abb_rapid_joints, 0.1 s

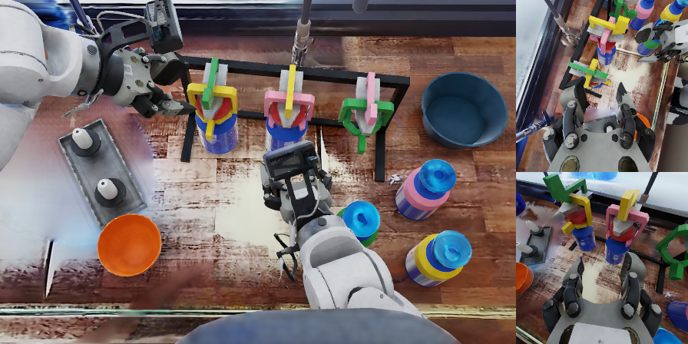R joints -63 -70 47 -120 -79 29 53, 487 -21 169, 89 32 -33, 34 -94 2, 68. L joints 2 -49 -25 -69 -1 -49 -60, 558 133 261, 20 -72 -67, -96 -27 0, 51. Camera 166 20 893, 38 0 -92, 0 -100 0
T_ROB_R: MoveAbsJ [-63.4,-70.2,47.5,-120.4,-79.5,29.0,52.6], vmax, fine, tool0;
T_ROB_R: g_MoveTo 67.8;
T_ROB_L: MoveAbsJ [1.5,-48.6,-24.6,-69.1,-1.0,-48.7,-60.0], vmax, fine, tool0;
T_ROB_L: g_MoveTo 50.6;

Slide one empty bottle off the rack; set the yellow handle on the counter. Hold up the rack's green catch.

T_ROB_R: MoveAbsJ [-61.7,-75.8,43.8,-116.0,-83.5,31.6,52.1], vmax, fine, tool0;
T_ROB_R: g_MoveTo 67.5;
T_ROB_L: g_MoveTo 50.3;
